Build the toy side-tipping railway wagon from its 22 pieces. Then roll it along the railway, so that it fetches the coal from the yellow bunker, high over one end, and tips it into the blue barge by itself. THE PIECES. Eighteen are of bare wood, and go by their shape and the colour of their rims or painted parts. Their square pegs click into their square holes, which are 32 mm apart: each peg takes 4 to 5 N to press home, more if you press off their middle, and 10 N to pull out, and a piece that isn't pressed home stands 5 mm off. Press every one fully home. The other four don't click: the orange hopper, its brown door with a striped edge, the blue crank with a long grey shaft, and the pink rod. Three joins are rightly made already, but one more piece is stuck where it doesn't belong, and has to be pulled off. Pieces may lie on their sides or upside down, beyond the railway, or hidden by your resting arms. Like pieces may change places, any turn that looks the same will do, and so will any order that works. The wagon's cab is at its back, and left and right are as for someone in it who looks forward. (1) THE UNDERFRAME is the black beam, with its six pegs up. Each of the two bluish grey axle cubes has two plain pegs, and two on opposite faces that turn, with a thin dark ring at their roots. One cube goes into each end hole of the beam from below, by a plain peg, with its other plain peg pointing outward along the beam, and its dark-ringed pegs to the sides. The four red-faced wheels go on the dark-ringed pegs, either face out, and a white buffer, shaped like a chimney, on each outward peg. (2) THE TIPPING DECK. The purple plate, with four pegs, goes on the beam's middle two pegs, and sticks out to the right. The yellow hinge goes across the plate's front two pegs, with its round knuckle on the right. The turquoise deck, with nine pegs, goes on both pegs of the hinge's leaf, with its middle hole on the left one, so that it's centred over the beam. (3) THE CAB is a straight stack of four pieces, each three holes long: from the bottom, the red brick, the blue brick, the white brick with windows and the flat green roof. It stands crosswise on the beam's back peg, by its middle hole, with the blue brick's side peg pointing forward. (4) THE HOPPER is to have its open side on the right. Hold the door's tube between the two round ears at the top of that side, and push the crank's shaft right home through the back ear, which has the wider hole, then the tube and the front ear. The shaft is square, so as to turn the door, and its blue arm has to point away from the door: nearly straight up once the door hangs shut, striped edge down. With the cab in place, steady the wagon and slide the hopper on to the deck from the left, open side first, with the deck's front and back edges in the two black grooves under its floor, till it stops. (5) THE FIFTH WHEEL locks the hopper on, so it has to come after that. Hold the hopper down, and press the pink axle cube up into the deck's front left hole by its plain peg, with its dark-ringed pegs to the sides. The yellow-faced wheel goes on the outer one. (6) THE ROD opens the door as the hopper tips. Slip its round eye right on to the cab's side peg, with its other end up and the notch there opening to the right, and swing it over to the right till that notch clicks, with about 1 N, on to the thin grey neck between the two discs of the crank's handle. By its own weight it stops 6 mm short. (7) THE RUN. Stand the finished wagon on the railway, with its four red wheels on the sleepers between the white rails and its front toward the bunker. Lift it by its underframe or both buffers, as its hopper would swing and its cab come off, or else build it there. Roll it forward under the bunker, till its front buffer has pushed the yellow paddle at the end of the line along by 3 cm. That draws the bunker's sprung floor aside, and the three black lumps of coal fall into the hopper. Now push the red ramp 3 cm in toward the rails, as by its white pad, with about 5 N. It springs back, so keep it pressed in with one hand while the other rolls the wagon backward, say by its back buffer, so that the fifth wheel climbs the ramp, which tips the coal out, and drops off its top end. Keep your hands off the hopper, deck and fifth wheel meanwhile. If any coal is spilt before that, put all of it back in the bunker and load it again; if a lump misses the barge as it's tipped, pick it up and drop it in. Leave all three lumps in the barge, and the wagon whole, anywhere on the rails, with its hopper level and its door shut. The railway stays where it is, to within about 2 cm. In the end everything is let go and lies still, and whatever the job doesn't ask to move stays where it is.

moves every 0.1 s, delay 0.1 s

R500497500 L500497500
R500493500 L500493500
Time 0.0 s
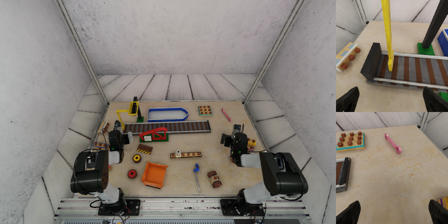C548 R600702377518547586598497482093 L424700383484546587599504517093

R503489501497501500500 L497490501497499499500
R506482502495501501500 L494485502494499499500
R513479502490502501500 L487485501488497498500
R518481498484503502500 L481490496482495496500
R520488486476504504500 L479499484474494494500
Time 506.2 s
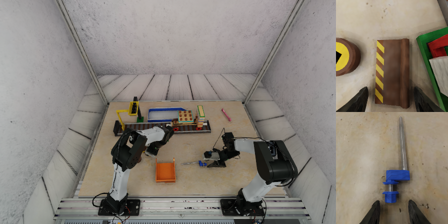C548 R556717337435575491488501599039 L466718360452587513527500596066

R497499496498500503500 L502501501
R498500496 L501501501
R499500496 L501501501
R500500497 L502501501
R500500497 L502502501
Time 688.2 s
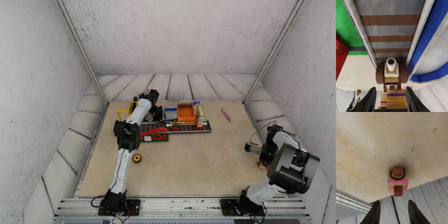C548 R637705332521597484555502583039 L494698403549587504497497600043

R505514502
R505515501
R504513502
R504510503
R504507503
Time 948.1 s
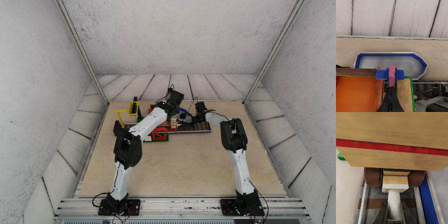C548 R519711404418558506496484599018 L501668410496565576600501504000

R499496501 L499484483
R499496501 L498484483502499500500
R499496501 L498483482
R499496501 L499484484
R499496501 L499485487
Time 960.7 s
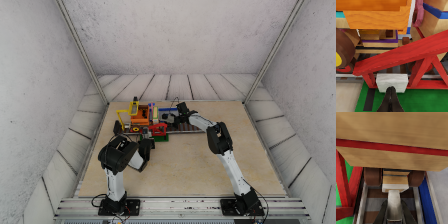C548 R491711403419558505495484599018 L464708383496533594600499504000

R521506499 L500489507504499498500
R523506499 L501489507504499498500
R524506499 L501489507504499498500
R524505499 L500489507504499498500
R524506499 L500489507504499498500
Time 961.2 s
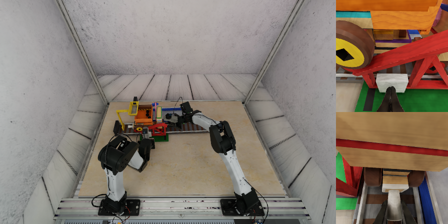C548 R497711404419558505495484599018 L464708383496533594600499504000

R524505499 L501489507504499498500
R525506499 L500489507504499498500
R526505499 L500489507504499498500
R526505499 L500489507504499498500
R526505499 L501489507504499498500
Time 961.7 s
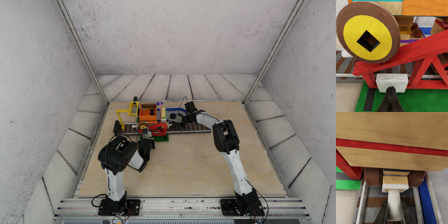C548 R504711404419558505495484599018 L464708383496533594600499504000

R526505498 L501489507504499498500
R526505498 L500489507504499498500
R527505498 L500489507504499498500
R526505498 L500489507504499498500
R526505498 L501489507504499498500
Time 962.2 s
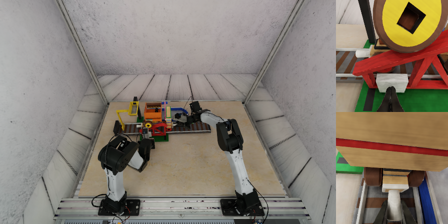C548 R512711404419558505495484599018 L464708383496533594600499504000

R525505498 L501489507504499498500
R525505498 L500489507504499498500
R526505498 L500489507504499498500
R526505498 L500489507504499498500
R526505498 L500489507504499498500
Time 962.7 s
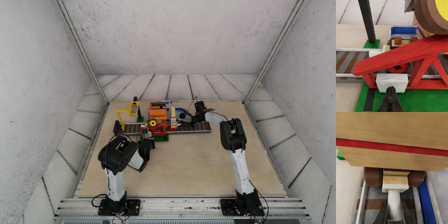C548 R520711405419558505494484599018 L464708383496533594600499504000

R526505498 L501489507504499498500
R526504498 L501489507504499498500
R526504497498500498500 L500489507504499498500
R526504497 L500489507504499498500
R525504498 L500489507504499498500
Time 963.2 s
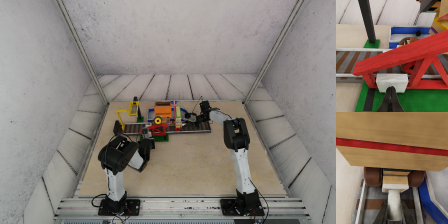C548 R528711405419558505494484598018 L464708383496533594600499504000

R524504498 L501489507504499498500
R523503498 L501489507504499498500
R523503498 L500489507504499498500
R522503498 L500489507504499498500
R522503498 L500489507504499498500
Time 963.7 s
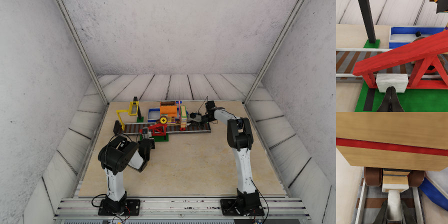C548 R536711405419558505495484598018 L464708383496533594600499504000

R522503499 L500489507504499498500
R521503499 L501489507504499498500
R521503499 L501489507504499498500
R519503499 L500489507504499498500
R518504499 L500489507504499498500
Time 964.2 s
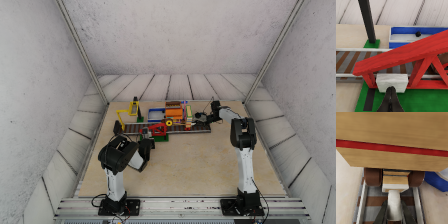C548 R545711405420559506495484599018 L464708383496533594600499504000

R517504499 L500489507504499498500
R516504500 L500489507504499498500
R517504500 L501489507504499498500
R517504500 L500489507504499498500
R518504500 L500489507504499498500
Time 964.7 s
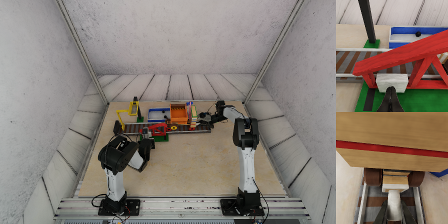C548 R552711405421561506495483598018 L464708383496533594600499504000

R518504500 L501489507504499498500
R517504500 L500489507504499498500
R517504500 L500489507504499498500
R515504500 L500489507504499498500
R511504499 L500489507504499498500
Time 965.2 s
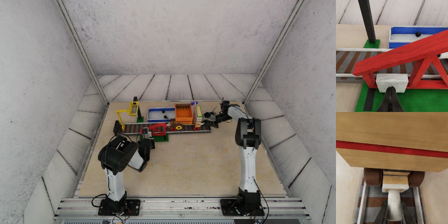C548 R560711406421561506494483598018 L464708383496533594600499504000

R509504499 L500489507504499498500
R507504499498499502500 L500489507504499498500
R506504499498499502500 L501489507504499498500
R506504499498499502500 L500489507504499498500
R507504499498499502500 L500489507504499498500
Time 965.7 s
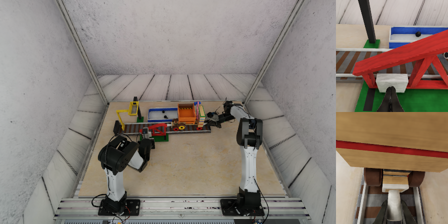C548 R564711406421561506494483598018 L464708383496533594600499504000

R506504499498499502500 L501489507504499498500
R504504499498499502500 L500489507504499498500
R502504499498499502500 L500489507504499498500
R500504499498499502500 L500489507504499498500
R499504499498500502500 L501489507504499498500
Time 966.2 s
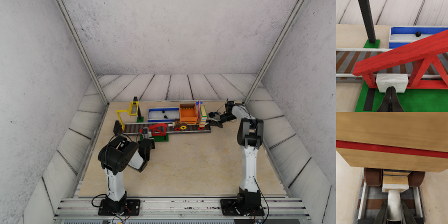C548 R567711406421561506494483598018 L464708383496533594600499504000

R499504499498500502500 L501489507504499498500
R498504499498500502500 L500489507504499498500
R498504499498500502500 L500489507504499498500
R498504499498500502500 L500489507504499498500
R499504499498500502500 L501489507504499498500
R498504499498500502500 L501489507504499498500
R499504499498500502500 L500489507504499498500
R499504499498500502500 L500489507504499498500
R499504499498500502500 L501489507504499498500
R498504499498500502500 L500489507504499498500
R499504499498500502500 L500489507504499498500
R499504499 L500489507504499498500
R499504499 L500489507504499498500
R499504499 L500489507504499498500
R499503499 L500489507504499498500
R499503499 L500489507504499498500
R499503499 L501489507504499498500
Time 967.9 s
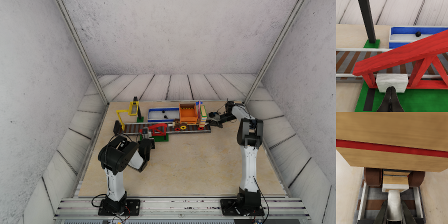C548 R567711406420560505494484598018 L464708383496533594600499504000

R499503499 L501489507504499498500
R499503499 L500489507504499498500
R499503499 L500489507504499498500
R499503499 L500489507504499498500
R499503499 L500489507504499498500
R499502499499500500527 L501491496503499499500
R499501500500500500527 L502494484
R500500500500500500518 L502496475501500499500
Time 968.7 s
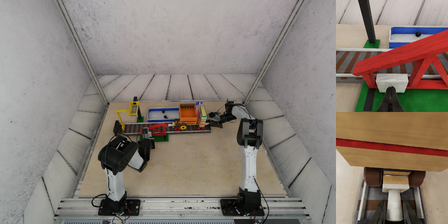C548 R566712406420559505494484599034 L464708382496533594600499504000

L501498467
L501498468500499499500
L501499470500499499500
R506491499 L500499473
R511485499 L499500476500498499500
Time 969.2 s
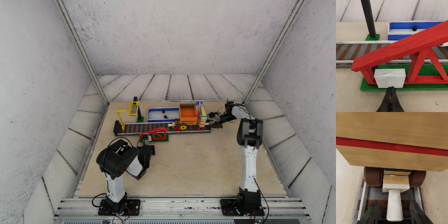C548 R567712406420559505494484598043 L466708372498534594600501502000

R513482498 L498500480
R514483497 L497499485
R511488494 L496499487
R507489494 L496499488500498499500
R505491494 L497499488
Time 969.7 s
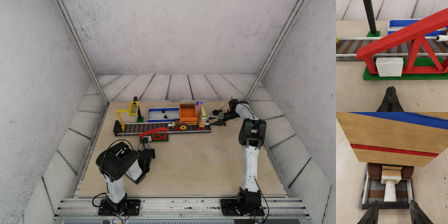C548 R571705407420559507494482598043 L466709367497534594600501503000

R504494495 L498499490
R505495496 L498500491
R506495496 L497501491
R507494496 L497501492
R505495496 L497501492
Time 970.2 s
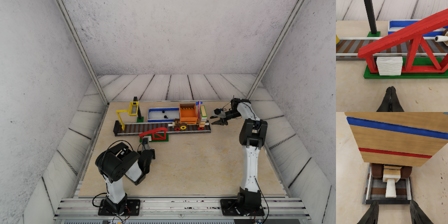C548 R573702406420559506494482598043 L466708366497533594600500503000

R503497497 L497501492
R501499496 L497501492
R501500497 L497501492
R501500497 L497501492
R501501498 L497501492
